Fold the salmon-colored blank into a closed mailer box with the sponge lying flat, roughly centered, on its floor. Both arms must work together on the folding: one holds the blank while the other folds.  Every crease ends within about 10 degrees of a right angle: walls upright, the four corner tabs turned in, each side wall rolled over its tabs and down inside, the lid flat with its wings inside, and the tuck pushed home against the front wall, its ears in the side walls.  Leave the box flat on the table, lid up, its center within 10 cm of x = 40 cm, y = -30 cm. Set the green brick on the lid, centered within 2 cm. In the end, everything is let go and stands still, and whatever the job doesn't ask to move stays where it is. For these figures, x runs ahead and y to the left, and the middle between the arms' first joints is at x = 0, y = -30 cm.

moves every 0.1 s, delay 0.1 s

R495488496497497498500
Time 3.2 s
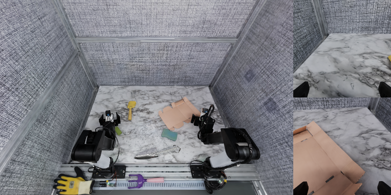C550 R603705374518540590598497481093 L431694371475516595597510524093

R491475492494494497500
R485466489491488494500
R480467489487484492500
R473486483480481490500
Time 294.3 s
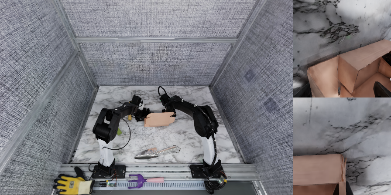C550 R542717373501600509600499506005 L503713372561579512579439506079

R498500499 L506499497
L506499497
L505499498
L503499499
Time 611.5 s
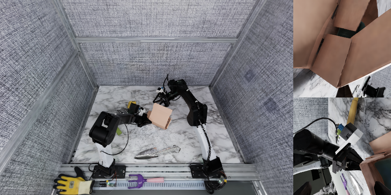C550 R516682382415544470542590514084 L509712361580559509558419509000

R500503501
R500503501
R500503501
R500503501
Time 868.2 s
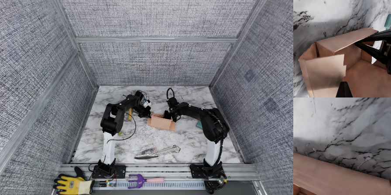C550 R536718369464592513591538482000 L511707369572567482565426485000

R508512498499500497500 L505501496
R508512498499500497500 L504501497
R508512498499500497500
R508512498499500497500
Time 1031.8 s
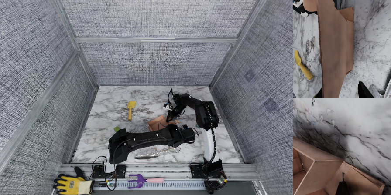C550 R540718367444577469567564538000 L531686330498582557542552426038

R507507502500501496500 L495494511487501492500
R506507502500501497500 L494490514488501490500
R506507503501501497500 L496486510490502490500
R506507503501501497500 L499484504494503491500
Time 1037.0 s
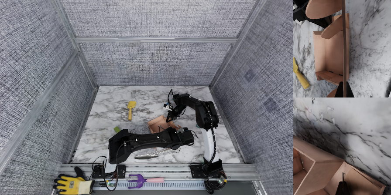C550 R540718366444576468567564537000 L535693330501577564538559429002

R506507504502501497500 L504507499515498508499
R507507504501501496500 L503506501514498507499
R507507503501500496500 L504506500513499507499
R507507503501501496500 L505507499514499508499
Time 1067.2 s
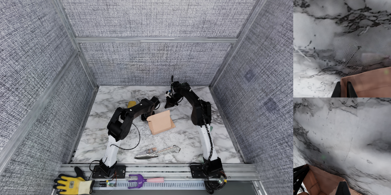C550 R540708394446583487582555513000 L502717369499599512600500506009

R517500471500489503500
R517496462501488504500
R511483473505491505500
R507477482510493506500
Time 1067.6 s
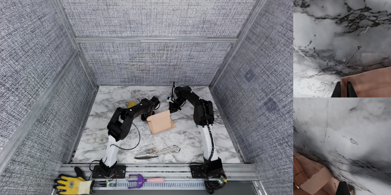C550 R546715381449582474581556517000 L502717369499599512600500506009

R505482484510495506500
R500494476507497504500
R494500476506498504500
R490503482507499503500
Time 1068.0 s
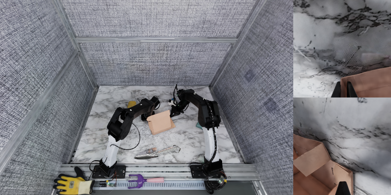C550 R548716373448582475579557522000 L502717369499599512600500506009

R488504488507500504500
R487502495507501503500
R490506496504501502500
R493510498 L500499498500496500514
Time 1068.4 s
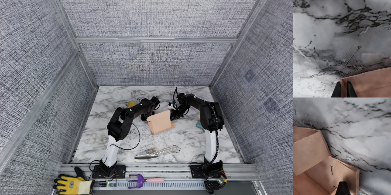C550 R546717369445581479577559525000 L502717369499599512600500506009

R495514498 L500498497500492500514
R497513498 L500496496500488500520
R499512498501500497500 L501494495500484500512
R500512498501499496500 L501493493500482501510
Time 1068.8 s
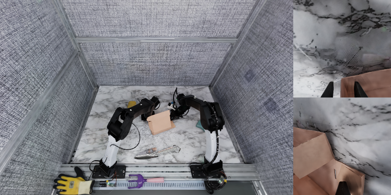C550 R544718369442579480575562524000 L502717369499599512599500513034

R501512498501499495500 L501492490499481501500
R501512498501499495500 L501493486499485502500
R501512498501499495500 L503492481500489502500
R502511498501500495500 L505493478500494502500
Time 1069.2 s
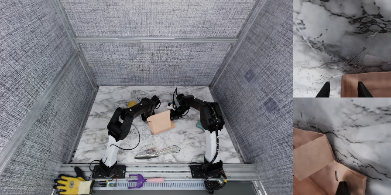C550 R544718369441578480574562525000 L502715368497599512596499528037

R503511498500500495500 L505492476500496502500
R503511498500500495500 L502493475501497502500
R503510498500500495500 L501492476501497501500
R503510498500500495500 L500491482502498501500
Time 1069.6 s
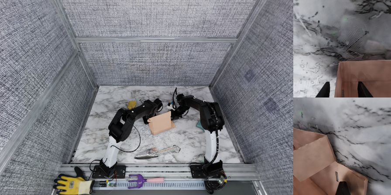C550 R543718369441578480574562525000 L504717361495599509596502530037

R503511498500500495500 L502492486503498500500
R503511498500499495500 L502494487503498500500
R503510498500499495500 L502495486
R503511498500499495500 L502493489503499500500
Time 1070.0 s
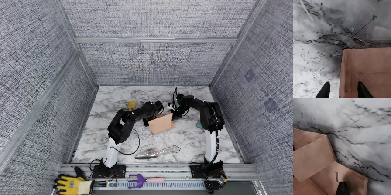C550 R543718369441578480575562524000 L505718358495599509595502530037

R503510498500499495500 L502493490503499500493
R503510498500499495500 L502493490503499500493
R503510498500499495500 L502494489503499500500
R503510498500499495500 L502493490503499500500
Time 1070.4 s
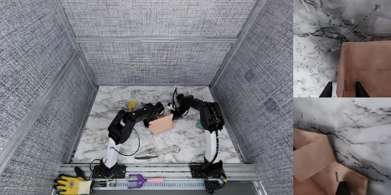C550 R543718369441578480575562524000 L505719356494599509595503530031

R503510498500499495500 L501492493503499499500
R503511498500499495500 L500492494503499499500
R503510498500499495500 L499492495
R503510498500499495500 L499492495
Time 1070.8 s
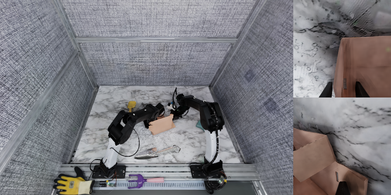C550 R543718369441578480575562524000 L506719356495599510595502530031

R504511498500499495500 L499492495
R503510498500499495500 L500492496
R503510498500499495500 L500494497
R503510498500499495500 L499498498
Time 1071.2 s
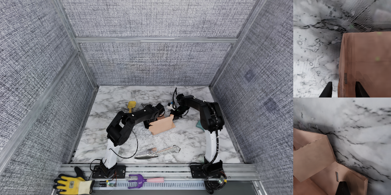C550 R543718369441578480575562524000 L506716355496599512595500531031

R503510498500499495500 L498501499
R503510498500499495500 L498502499
R503510498500499495500
R504510498500499495500
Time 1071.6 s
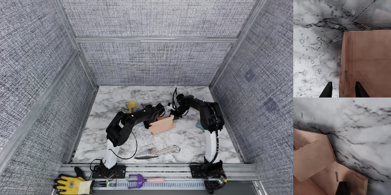C550 R543718369441578480575562524000 L506717355495599512595501531031

R503511498500499495500
R503510498500499495500
R504510498500499495500 L501500497501499501495
R504510498500499495500 L503500494502499501495
R503510498500499495500 L503499492
R503510498500499495500 L505498492503499501500
R504510498500499495500 L505497495505498500500
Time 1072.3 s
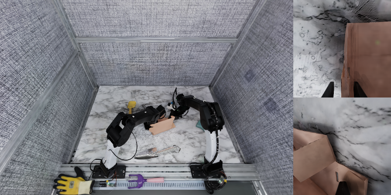C550 R543718369441578480575562524000 L506717352493599513595503531026

R504510498500499495500 L504497498505498500500
R503510498500499495500 L503498498504499500490
R503511498500499495500 L503498500504499500490
R503510498500499495500 L502498500503499500487
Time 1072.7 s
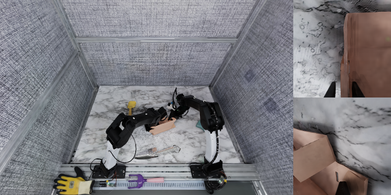C550 R543718369441578480575562524000 L507717350492598516595503532017

R504510498500499495500 L502497501503499499492
R504510498500499495500 L502497502
R503510498500499495500 L501497502
R503510498500499495500 L501497502
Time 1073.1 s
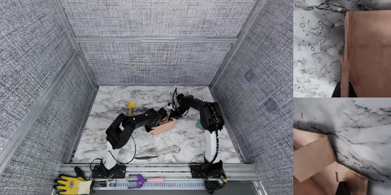C550 R543718369441578480575562525000 L507717350492598517594502533008

R504510498500499495500 L501498501
R504510498500499495500 L501499501500500500492
R503510498500499495500 L500500500500500500492
R503510498500499495500
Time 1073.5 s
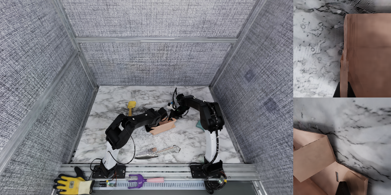C550 R543718369441578480575562525000 L507717351492598518594501533005

R504510498500499495500
R504510498500499495500
R503510498500499495500
R504510498500499495500
R504510498500499495500
R504510498500499495500
R504511498500499495500
R503510498500499495500
R504510498500499495500
R504510498500499495500
R503510498500499495500
R503511498500499495500
R504510498500499495500
R504510498500499495500
R504511498500499495500
R504511498500499495500
R504510498500499495500
R503510498500499495500
R503511498500499495500
R506502499500499495500
R508493501500499495500
R512484504500500495500
R516475507500500496500
R521469512498502497500
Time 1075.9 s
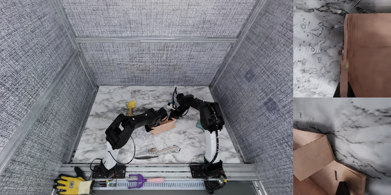C550 R545716370445581480577559526000 L507717350492598518594501533005

R525464514496504499500
R523469516494505500500
R518478514492504500500
R508489517490504500500 L500500502500502500496
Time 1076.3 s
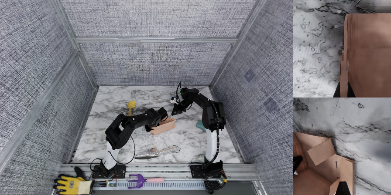C550 R551707378444581484578558522000 L507717350492598518594501533005

R502493522490504500500 L499499504500503500496
R498494523490505500500 L497499508500506500496
R496494521490506500500 L495500511500509500496
R491495511489506501500 L494500515500512500496
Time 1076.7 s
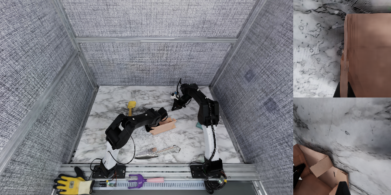C550 R551708389444581482579559518000 L507717351493598519596502528005

R487496505489506501500 L492500520500514500496
R478500497488507501500 L492500523500515499496
R468501494489507501500 L494500523500516499496
R461503493490506502500 L497500522500515498496
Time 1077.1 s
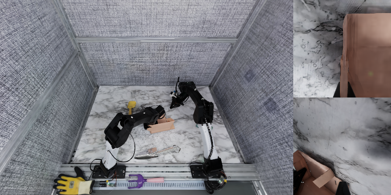C550 R547710392445581480581558510000 L504716356494598519599503516005

R460502497492506503500 L499500519500514498496
R470500501494506504500 L502500516500510497496
R477499501496506504500 L503500514500508497496
R481499501497505503500 L504501513500505497496
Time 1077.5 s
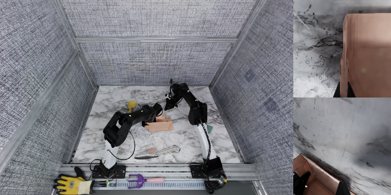C550 R536713391444580476581558505000 L502716359496598519600503504005

R482499500498504503500 L504501512500504497496
R482499499498503503500 L504502512500503498496
R486498498497502503500 L504503511
R489499497497502503500 L504503510
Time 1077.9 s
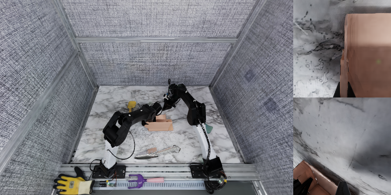C550 R532714391444580478581558504000 L503716360497598519600503500005

R491500497497502503500 L502504508
R491501497498502504500 L502505508
R489501495498501504500 L502504507
R488498496499501504500 L502503505
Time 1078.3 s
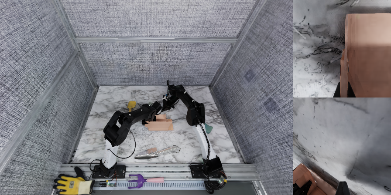C550 R531718390444579476581558501000 L503716361498598519600502500005

R490491499501501503500 L502501503
R493491499 L501500501
R495492499
R496491499
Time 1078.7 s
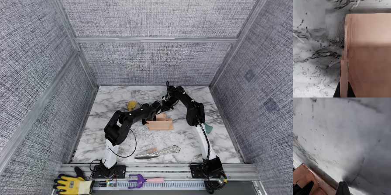C550 R530718390441577476580560501000 L503717362499598519600501500005

R497491499
R498492499
R498492499
R499492499
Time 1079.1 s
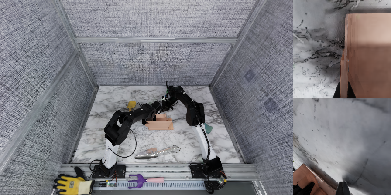C550 R529718390442578476580560501000 L503717362499598519600501500005

R500492500
R501492501
R501492501
R501493501
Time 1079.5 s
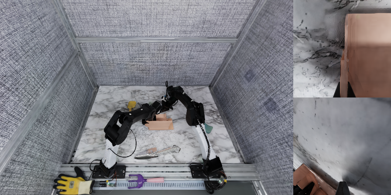C550 R529718389442578476580560501000 L503717362499598519600501500005

R501493501
R501496501
hold
hold
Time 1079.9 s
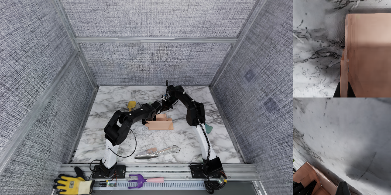C550 R529716390442578477580560502000 L503717362499598519600501500005

hold
hold
hold
hold
hold
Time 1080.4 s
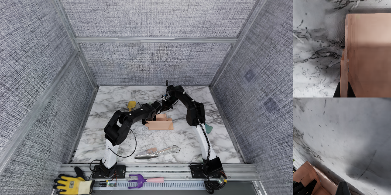C550 R529716390442578477580560501000 L503717362499598519600501500005

R499502500
R499502499
R499503499
R499506496
R498510493
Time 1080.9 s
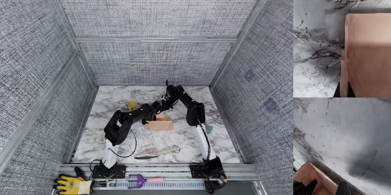C550 R529716390442578477580560502000 L503717362499598519600501500005

R498511491
R498505494
R498504495
R498504494
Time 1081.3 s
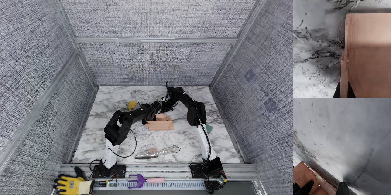C550 R529718387441577477579561501000 L503717362499598519600501500005

R498503493
R498502492
R498500492
R499497492
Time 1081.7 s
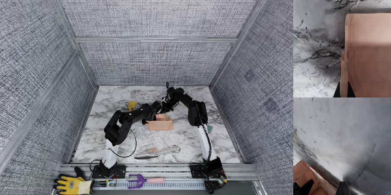C550 R529718386440577477579561501000 L503717362499598519600501500005

R499494492
R500492493
R500489492
R499488490
